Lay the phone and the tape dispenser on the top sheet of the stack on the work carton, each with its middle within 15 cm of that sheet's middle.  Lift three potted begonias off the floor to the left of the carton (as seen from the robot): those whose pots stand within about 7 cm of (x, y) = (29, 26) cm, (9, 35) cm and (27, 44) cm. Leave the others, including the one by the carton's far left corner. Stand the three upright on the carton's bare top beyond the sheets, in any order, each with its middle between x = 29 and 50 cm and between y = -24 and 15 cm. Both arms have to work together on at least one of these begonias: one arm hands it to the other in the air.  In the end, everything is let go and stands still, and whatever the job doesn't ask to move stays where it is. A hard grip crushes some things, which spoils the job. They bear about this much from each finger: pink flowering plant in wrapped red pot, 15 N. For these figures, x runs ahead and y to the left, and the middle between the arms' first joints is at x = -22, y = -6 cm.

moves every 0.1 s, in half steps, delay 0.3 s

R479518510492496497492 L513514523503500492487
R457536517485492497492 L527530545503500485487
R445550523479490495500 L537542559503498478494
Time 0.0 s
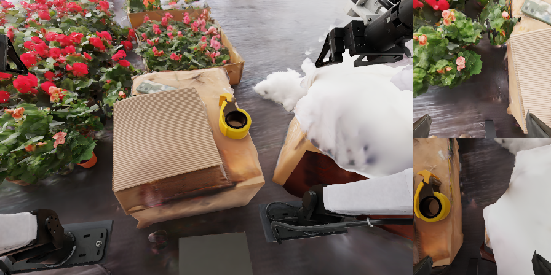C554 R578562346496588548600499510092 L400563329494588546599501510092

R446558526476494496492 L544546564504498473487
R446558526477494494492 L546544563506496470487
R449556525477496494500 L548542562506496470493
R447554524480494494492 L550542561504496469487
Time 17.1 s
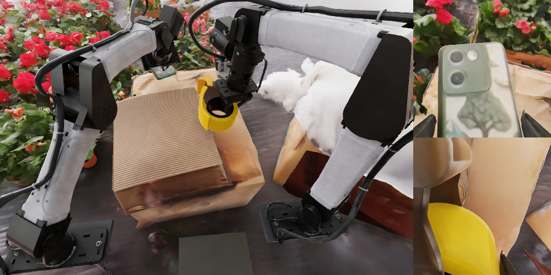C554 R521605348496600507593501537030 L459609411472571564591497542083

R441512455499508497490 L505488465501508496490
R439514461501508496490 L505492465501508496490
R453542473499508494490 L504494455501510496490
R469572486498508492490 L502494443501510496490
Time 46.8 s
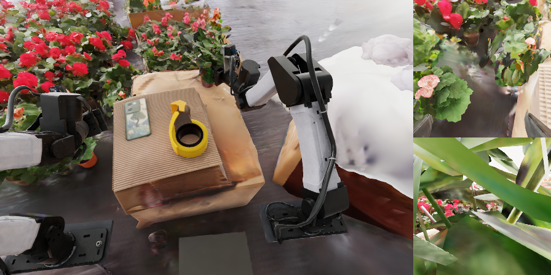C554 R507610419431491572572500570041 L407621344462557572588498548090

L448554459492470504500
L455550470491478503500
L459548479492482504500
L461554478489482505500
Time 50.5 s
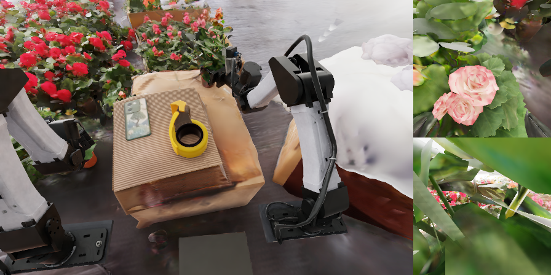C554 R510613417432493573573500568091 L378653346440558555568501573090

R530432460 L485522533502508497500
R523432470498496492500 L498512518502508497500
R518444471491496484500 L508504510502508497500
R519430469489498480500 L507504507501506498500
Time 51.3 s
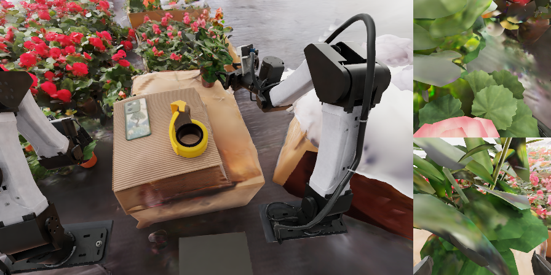C554 R523606405433513573574507567091 L372661353441558556570502572090

R509412494508496484500 L503500499500500500495
R507416497509496487500 L501500498500500500495
R508424498510498490500 L501500498500500500495
R507430500511498491500 L501500498500500500495
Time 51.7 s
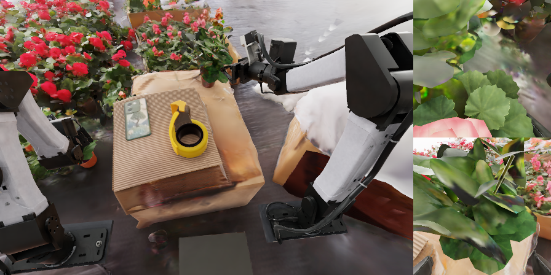C554 R526599400434530569574507567091 L373661354443558558571501570084

R506434502511498491500 L501502498500500500495
R506436502510498492500 L501502498498500499495
R505434503510498492500
R506434502510500492500
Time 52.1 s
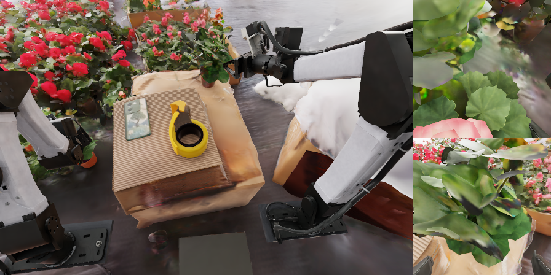C554 R527595398435537567573506568091 L373661354443558558571500570077

R504438505513500495500
R503444507515500496500 L501500498500500500495
R503452507514500497500 L501500498500500500495
R503456507514500497500 L501500498500500500495
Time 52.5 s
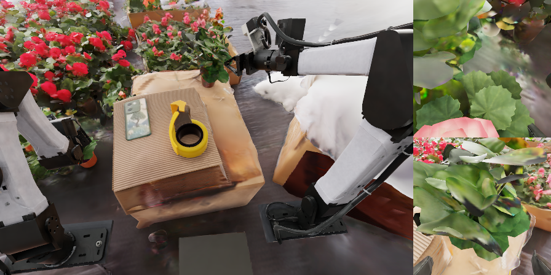C554 R528592397436541565573506568091 L373661354443558558571500570074

R503456507514500497500 L501500498500500500495
R503456507514500497500 L501498498500500500495
R502460504511500498500 L499498497
R502474504507500500500 L501498498
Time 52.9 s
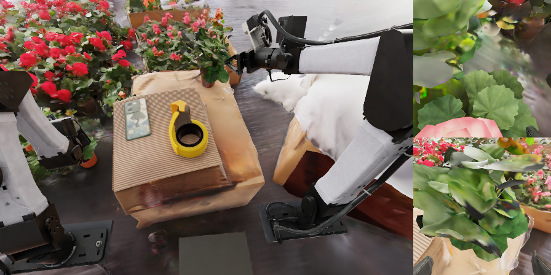C554 R528591397436541565573504568091 L373661354443558558571500570069

R502490501
hold
R500506500
R498506499
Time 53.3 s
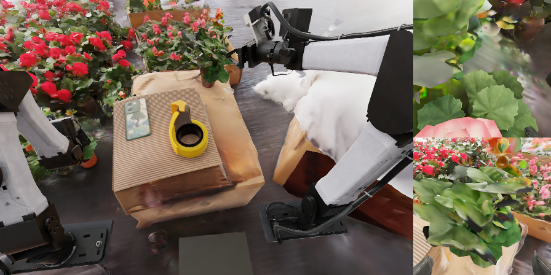C554 R528585398436537567573500569091 L373661354443558558571500570067

R498504499
R500504500
R498504499
R500504500
R500504500
R500504500
R500504500
R500504500
R500504500
R498504499
R498504499
R500504500
R500504500
R498504499
R498504499
R500504500
R500504500 L499468502
R498504499 L499438502
R498504499 L497410505504506501500
R500504500 L494386520512510503500
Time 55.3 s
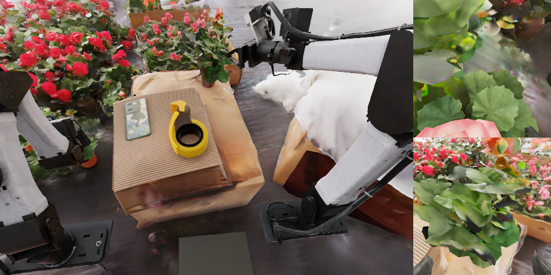C554 R528585398436537568573500569091 L373661354443559557571501570067

R498504499 L493384522512516503500
R498504499 L496388517509518504500
R500504500 L504386522508522503500
R500504500 L513378533508526503500
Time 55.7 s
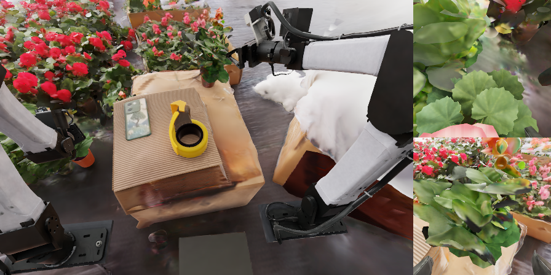C554 R528585398436537568573500569091 L373649352445561557573502568067

R498504499 L530370559511530502500
L541360586514532505500
L527384581520524506500
R500504500 L542392591521524505500
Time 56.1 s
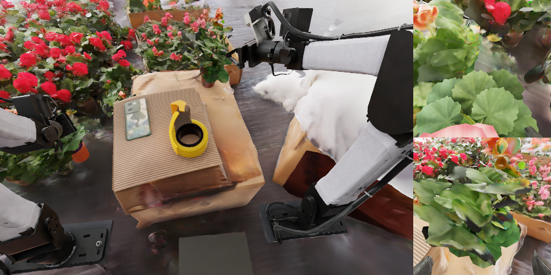C554 R528585398436537568573500569091 L376635351452564560579503561067

R500504500 L553402592513524502500
L569394608512528503500
R500504500 L571380619519528504500
L572384617518526502500
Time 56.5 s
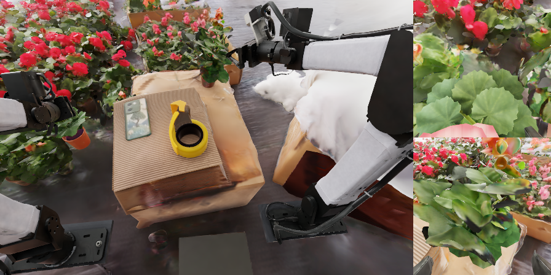C554 R528585398436537568573500569091 L381622360459564565586502551067

L574400611513526502500
L569420601509524501500
L564430590509522501500
L557436583510518500500
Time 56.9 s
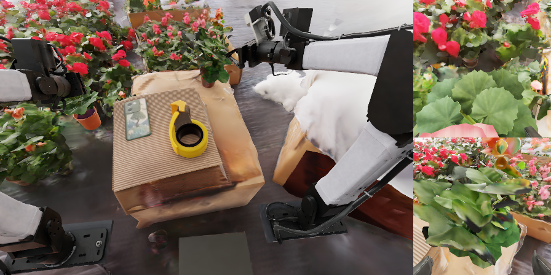C554 R528585398436537568573500569091 L394607374469561572592501539067

L561438578510518500500
L566440577510520500500
L569442573510520500500
L575444571510522500500
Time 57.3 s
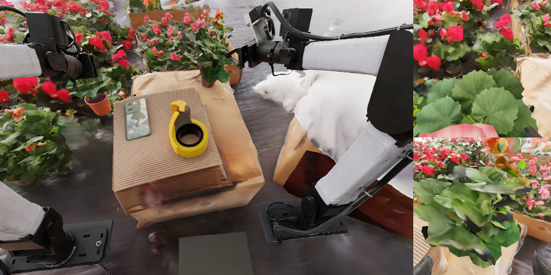C554 R528585398436537568573500569091 L404599385476562575596501529067

L579448566510522500500
L580452564510520500500
L585458560508520498500
L590464556508520498500
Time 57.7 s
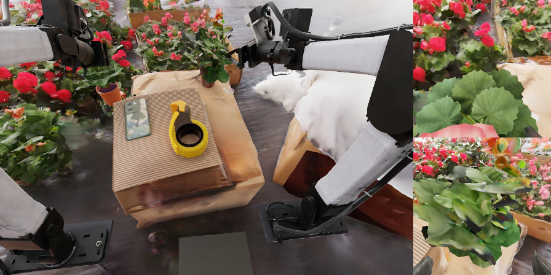C554 R528585398436537568573500569091 L414594393484561577598501520067

L589466551508520498500
L592470546509520497500
L593474544509520497500
L593476542508520498500
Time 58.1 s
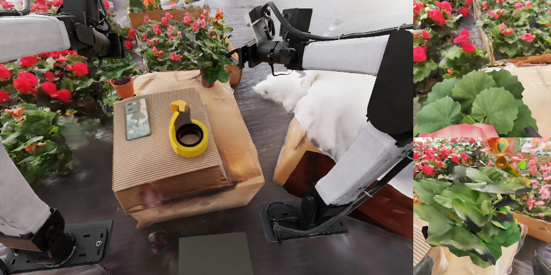C554 R528585398436537567573500569091 L427591399491561579599501510067

L595480538507520497500
L597482535508518498500
L596482534509518497500
L597484532508518496500
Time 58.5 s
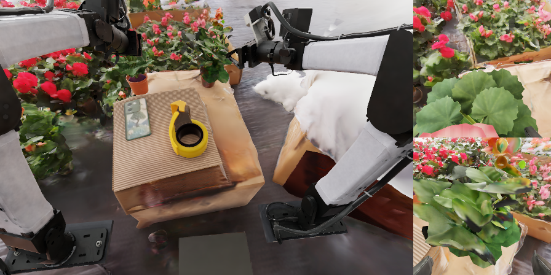C554 R528585398436537567573500569091 L441590403499561579600501501067

L597484532507518497500
L594484533508518496500
L597486532508518496500
L598490530508518496500
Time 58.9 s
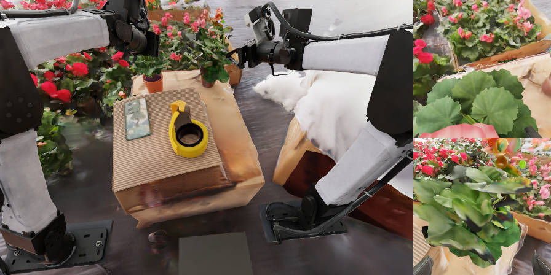C554 R528585398436537567573500569091 L455591405506561579600501491067

L592492529508516496500
L564490524508512496500
L544504520507508497500
L531510521507506497500
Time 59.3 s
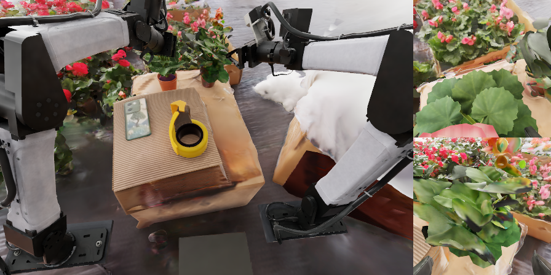C554 R528585398436537567573500569091 L469592408513561578599501483067

L530518523508506496500
L527516521507506497500
L523522513504506498500
L520530509
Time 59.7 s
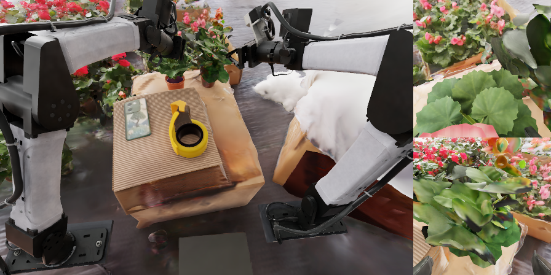C554 R528585398436537567573500569091 L475594409516561578598500480067

L516534508
L516536508
L516536508
L516536508
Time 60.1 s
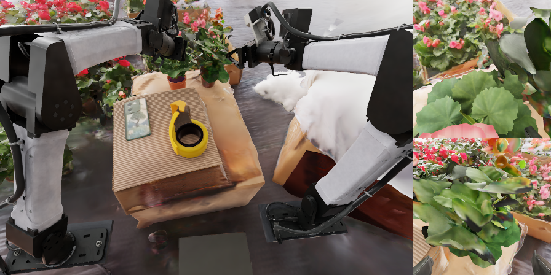C554 R528585398436537567573500569091 L476596410517559579598500479067

L514534507
L516528508
L516520508
L516516508
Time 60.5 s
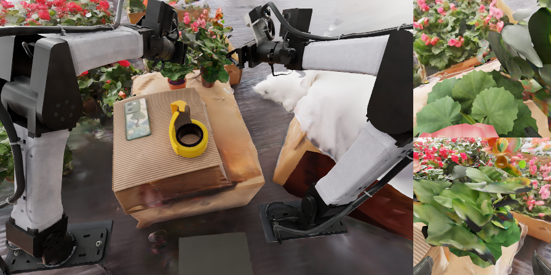C554 R528585398436537567573500569091 L476598410517559579598500479067

L516514508
L516514508
L514514505
L509506504
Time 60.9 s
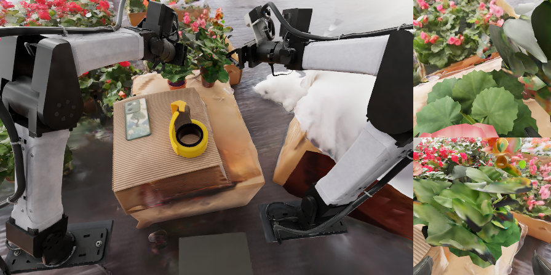C554 R528585398436537567573500569091 L476599410517559579598500479067

L508504503
L506504502
L506502502
L506504499
